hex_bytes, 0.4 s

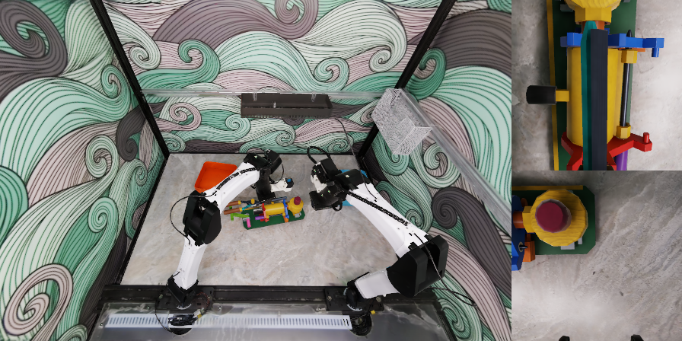R 246 698 424, -4 96 29, 98 -2 19, 37. L 57 745 468, 23 97 2, 22 -3 -98, 12. Camera 887, 0 76 65, 100 -1 0

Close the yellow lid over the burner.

7868517C080080080099F8487F68857FA7FF808FFF
